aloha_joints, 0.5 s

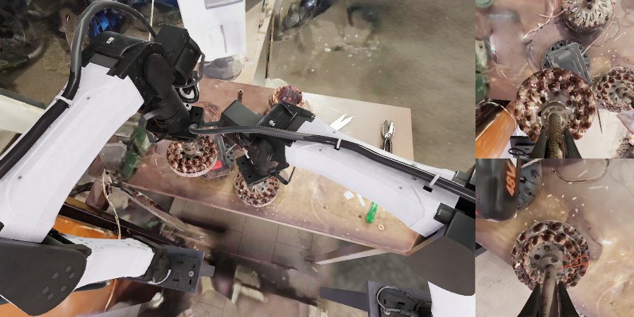R joints 60 127 116 -69 4 25, 248 92 106, 14 11 -98, 57 -82 -1, 16. L joints -14 84 84 -81 -3 -12, 269 254 209, 17 3 -98, -2 -100 -3, 15. Camera 20 70 647, 43 13 -89, 16 -98 -6
[-0.244, 1.465, 1.471, -1.419, -0.056, -0.211, 0.16, 1.039, 2.216, 2.016, -1.207, 0.078, 0.431, 0.17]

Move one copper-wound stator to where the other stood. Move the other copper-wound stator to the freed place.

[-0.233, 1.399, 1.557, -1.421, -0.063, -0.202, 0.00, 1.043, 2.214, 1.988, -1.165, 0.099, 0.437, 0.55]
